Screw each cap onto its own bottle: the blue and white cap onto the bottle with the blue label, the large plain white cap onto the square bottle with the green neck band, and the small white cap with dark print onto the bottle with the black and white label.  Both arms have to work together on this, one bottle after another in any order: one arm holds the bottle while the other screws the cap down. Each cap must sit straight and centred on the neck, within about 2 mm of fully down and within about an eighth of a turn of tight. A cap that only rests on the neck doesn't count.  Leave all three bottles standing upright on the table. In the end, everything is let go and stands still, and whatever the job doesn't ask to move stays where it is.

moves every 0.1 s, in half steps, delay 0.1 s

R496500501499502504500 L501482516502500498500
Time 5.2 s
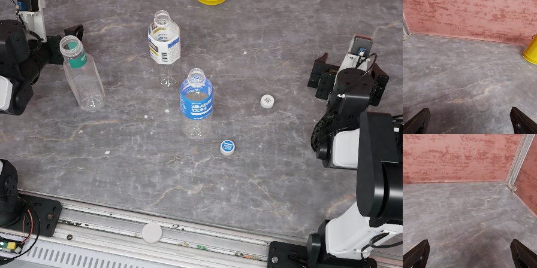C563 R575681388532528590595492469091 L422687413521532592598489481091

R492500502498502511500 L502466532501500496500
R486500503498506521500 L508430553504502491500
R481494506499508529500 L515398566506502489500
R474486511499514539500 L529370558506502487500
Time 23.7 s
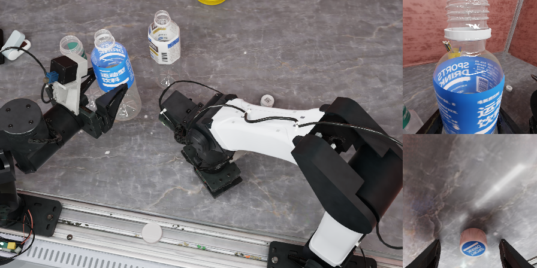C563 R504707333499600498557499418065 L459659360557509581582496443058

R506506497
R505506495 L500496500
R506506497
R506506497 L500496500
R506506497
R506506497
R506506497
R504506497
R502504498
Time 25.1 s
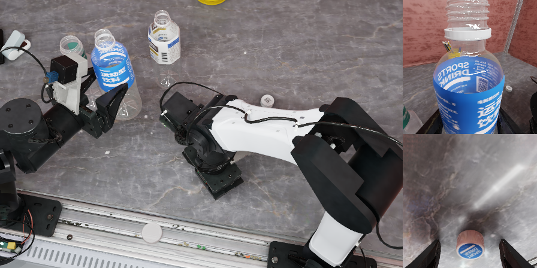C563 R504708332499600498557499418065 L459658360558509581582496443058

R502502500500500500468
R500502500500500500484
hold
hold
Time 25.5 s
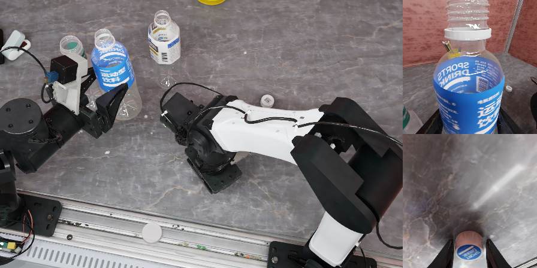C563 R505708332499600498557498418034 L459658360558509581582496443058

hold
R498502500500500500491
R498500500500500500491
R500500500500500500495
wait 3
R500490500500500500490
R500480500
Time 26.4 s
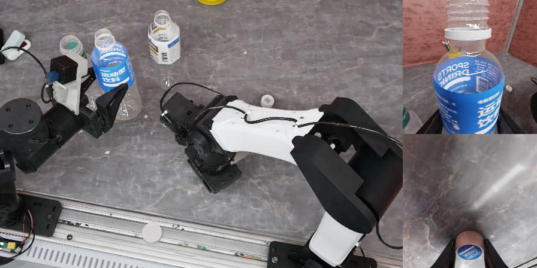C563 R505708332499600498557498418029 L459658360558509581582496443057

R500458500500500500504
R498434502
R495422507502498502500 L510502500502500502490
R499422506505494503500 L523504502505500505490
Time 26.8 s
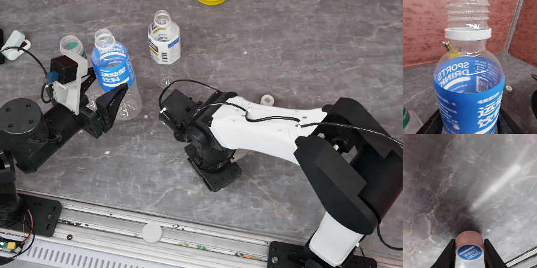C563 R504704332500600497557497418029 L459658360558509581582496443057

R512420508504474499500 L539508503510498508490
R523414512507458497500 L547508503514496511490
R532396527511428494500 L551500502520494510490
R544386538517406493500 L552490504524492508490
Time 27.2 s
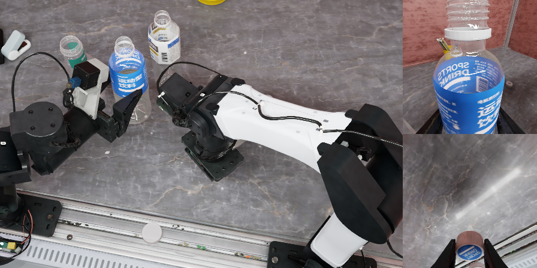C563 R504694334499600499566500425029 L466663360558512581581504441057

R553384543520388488500 L550480505525492503490
R559388542519380484500 L547476503527490501490
R559392540519376484500 L543472502529490501490
R557392542517376484500 L542476498529492503490
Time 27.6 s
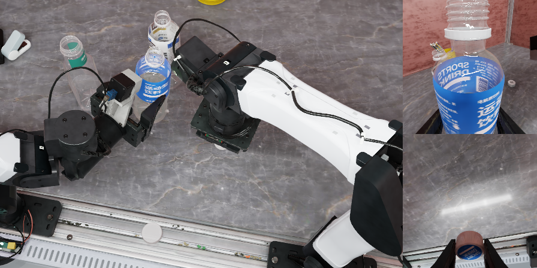C563 R509678342499600506593504464029 L476666360556509582580517443057

R554392539520374486500 L543484500527492505490
R550390535520374488500 L547490499526490507490
R542394529522372488500 L553508502522490510490
R533398524522370490500 L558524503521488512490
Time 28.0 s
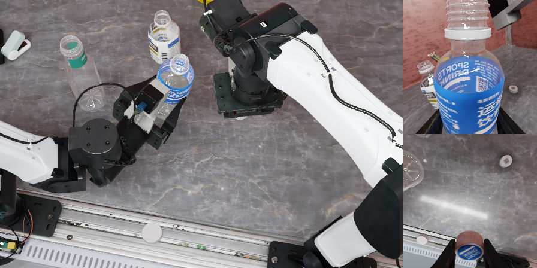C563 R516663350497599513598500520029 L485667359555501584580528447057

R517408515522364490500 L554546506517486515490
R503414507524360489500 L550560507513486516490
R484424501526354489500 L529544505508488511490
R473432497528352488500 L509524504505492505490
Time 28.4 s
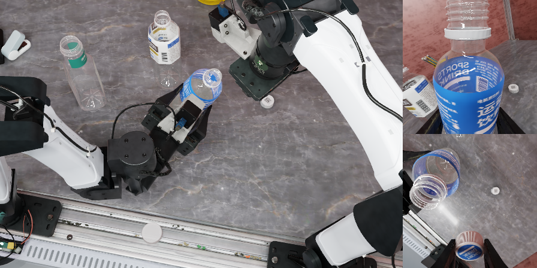C563 R520650353493598520568490573029 L496675360551500586579539453057

R460442493530352486500 L494504503504494501490
R450448493530352486500 L490502502
R442460493532352484500 L492508502501496506490
R435470492533352483500 L492514500501498506490
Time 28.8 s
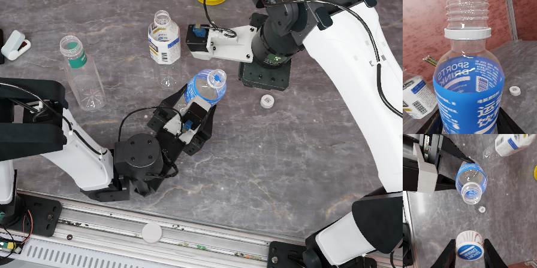C563 R515642353484596524505476597029 L497675361549497587581538456057

R442496497530372488500 L492514500502498508490
R451516509527394493500 L494514499502498508490
R465522517520430498500 L494516499500498508490
R473518517515458503500 L494518499500498508490
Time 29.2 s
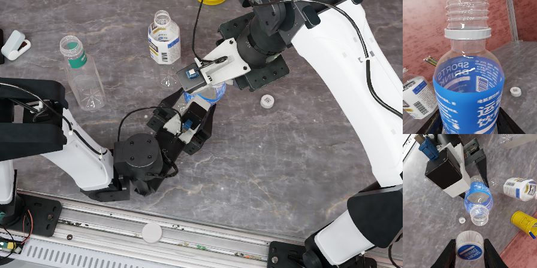C563 R509643352478595523449469580029 L497675361549497587581538456057

R478502514511476506500 L494518499500498508490
R481494510508486509500 L494516499500498508490
R485488505506490509500 L494518499500498508490
R486490503503494507500 L494516499500498508490
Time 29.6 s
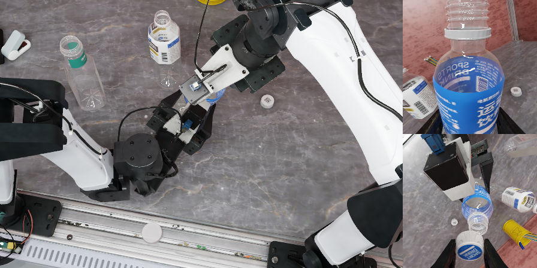C563 R508646354476594523440467572029 L497675361548497588582538456057

R488490500503494507500 L494516499500498508490
R488490500503496507500 L494518499500500508490
R488490502503496507500 L496516499500500508490
R488490500503496507500 L496516499500500508490
R490490500503496507500 L494518499500498508490
R490492500502496508500 L494516499500498508490
R490492500502496508500 L496518499500500508490
R490492500502496508500 L496518499500500508490
R487492498502496508500 L496516499500500508490
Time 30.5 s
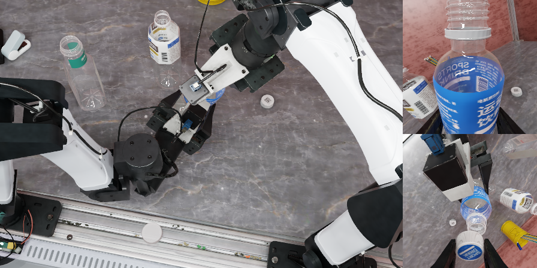C563 R507646354475594523439466571029 L497675361548497588582538457057

R487492498501496506500 L494518499500500508490
R487502515503498504508 L494518499500498508490
R485510529504498501500 L494516499500498508490
R485512529 L494516499500498508490
R486510523507498503500 L496516499500500508490
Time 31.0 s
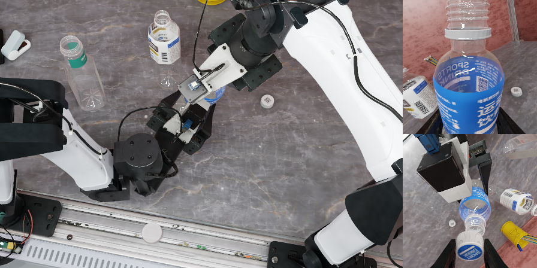C563 R507647355476594523438467571029 L497675361548497588582538457057

R489504516507498503500 L496516499500500508490
R492504512507498503500 L496518499500500508490
R492504512507498503500 L496518499500500508490
R492508512505500503500 L496518499500500508490
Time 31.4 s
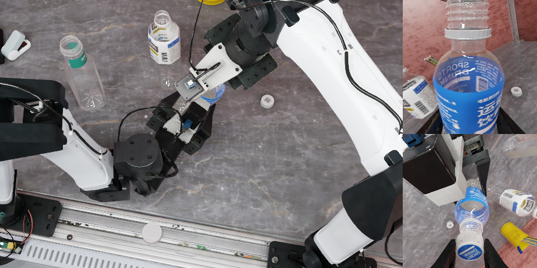C563 R506650357476594523438467571029 L497675361548497588582538457057

R492504512505498507500 L494518499500498508490
R494504509506498511500 L494516499500498508490
R492508510507496515500 L494514499499500506490
R490510510505494517500 L496510499
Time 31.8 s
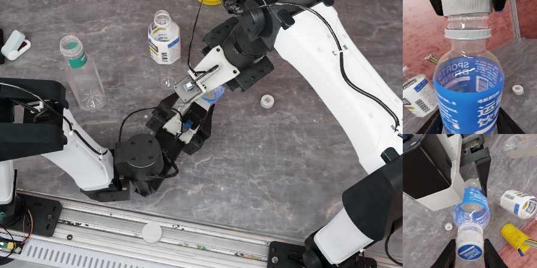C563 R505652358475594523438466571029 L496676361547498588581540458057

R486512511505492517500 L497506496
R484516513503492516500 L497502496
R484512511505492513500
R483504509504494511500 L501492496501504496490
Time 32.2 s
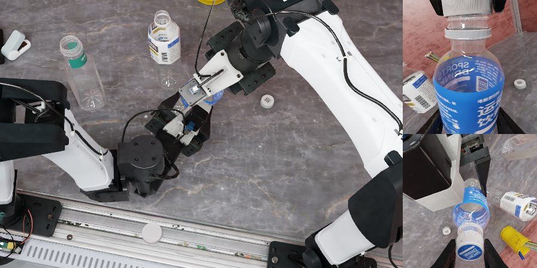C563 R505655359470592523439462570029 L495678362546500589580543459057

R485498509502502510500 L505486495502504491490
R487496507498510511500 L507486493502506491490
R487496507484544521500 L507484493502506491490
R487498507471576528500 L507486493502506491490
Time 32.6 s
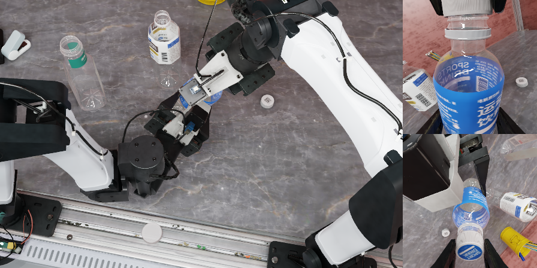C563 R505656359469592523442462572029 L495679362545501589580544459057

R487496509462602536500 L507486493502506491490
R487496509457614539500 L507486493500506492490
R489498508455620539500 L507486493500506492490
R489496508455624539500 L507486493501506494490
